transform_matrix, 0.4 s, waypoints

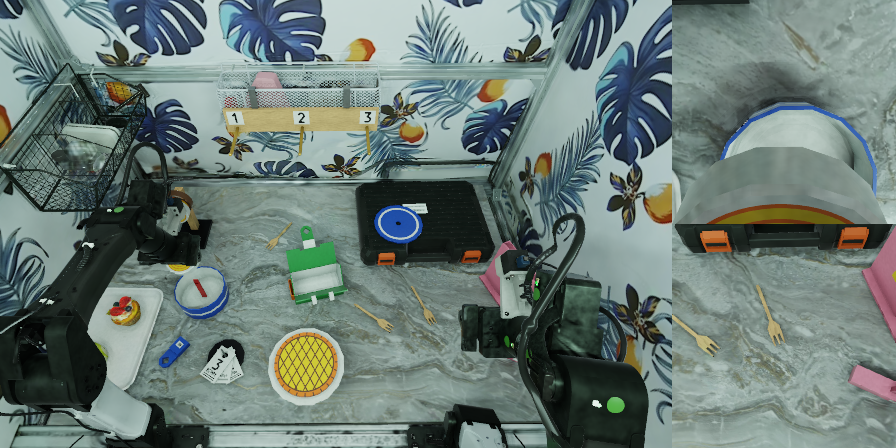R 135 -311 329, 65 0 -76, 0 -100 0, 94. L 363 299 168, 34 -4 -94, -4 -100 2, 77. Camera -127 -58 898, 63 0 -78, -1 -100 0
right matrix: 0.759 -0.001 0.651 0.135 -0.004 -1.000 0.003 -0.311 0.651 -0.005 -0.759 0.329; gripper: 0.094
left matrix: 0.941 -0.035 0.338 0.363 -0.025 -0.999 -0.035 0.299 0.339 0.025 -0.941 0.168; gripper: 0.077

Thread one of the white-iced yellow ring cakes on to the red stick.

right matrix: 0.759 -0.002 0.651 0.135 -0.006 -1.000 0.003 -0.311 0.651 -0.006 -0.759 0.329
left matrix: 1.000 -0.031 0.004 0.346 -0.031 -0.999 -0.009 0.286 0.005 0.009 -1.000 0.147; gripper: 0.075
